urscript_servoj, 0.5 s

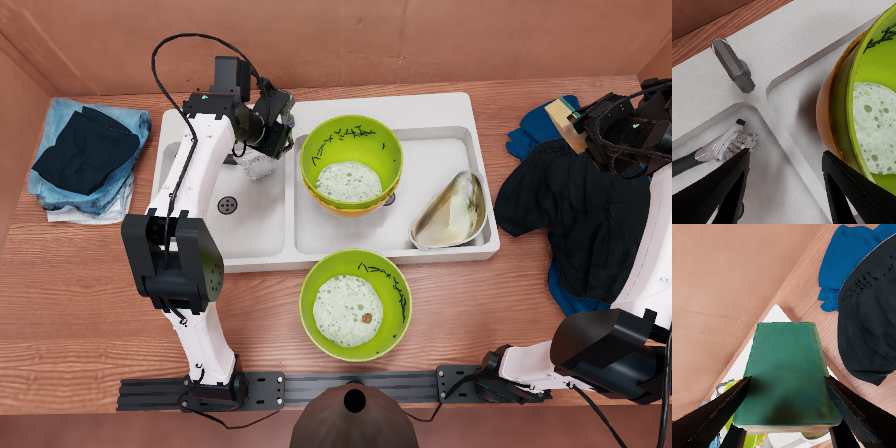R joints -27 92 99 -59 -25 29, 388 -378 318, 69 12 -71, -51 -62 -60, 55. L joints -6 119 106 -53 16 23, 489 150 179, 37 -32 -87, -55 -83 7, 52. Camera 3 19 887, 38 2 -93, -3 -100 -4
servoj([-0.4738, 1.6000, 1.7203, -1.0352, -0.4448, 0.5043]) # right
rq_move(102) # right
servoj([-0.1064, 2.0684, 1.8516, -0.9222, 0.2839, 0.3979]) # left
rq_move(109) # left

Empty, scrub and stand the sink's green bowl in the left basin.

servoj([-0.5529, 1.5162, 1.8066, -1.1881, -0.5513, 0.5900]) # right
rq_move(215) # right
servoj([-0.1738, 2.0139, 1.8304, -0.8038, 0.3545, 0.3743]) # left
rq_move(112) # left
